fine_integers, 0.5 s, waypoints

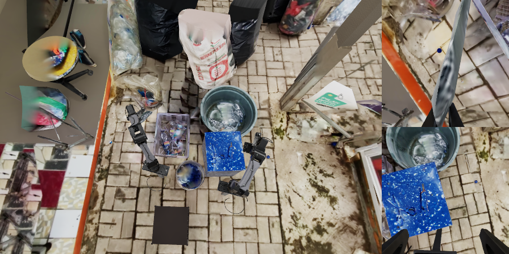R 271 -349 305, 48 1 -88, 3 -100 1, 92. L 363 616 -3, 28 24 -93, -36 -87 -33, 14. Camera -233 -45 1748, 35 9 -93, 26 -97 0
27113,-34873,30459,30422,467,7735,9200,36252,61585,-250,-27631,5930,-3232,1388

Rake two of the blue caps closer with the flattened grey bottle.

27110,-34874,30464,30420,469,7736,9200,36673,67557,-6537,-26207,6841,-1380,0
